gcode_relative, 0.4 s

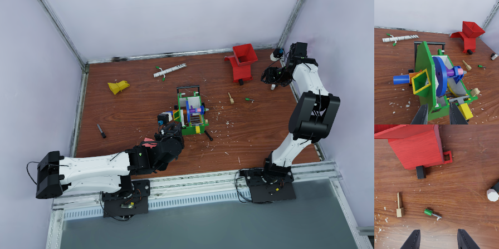R 406 -365 149, 48 21 -85, -1 -97 -24, 37. L 179 67 206, 89 -35 -31, -28 -93 23, 21. Camera -199 45 936, 46 -2 -89, -9 -100 -2

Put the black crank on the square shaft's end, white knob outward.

T1 G91 G1 X23.9 Y-42.7 Z-19.5 A-2.9 B5.1 C-14.2 S41.7
T2 G91 G1 X-0.1 Y0.3 Z-0.4 A0.2 B0.1 C0.0 S21.1
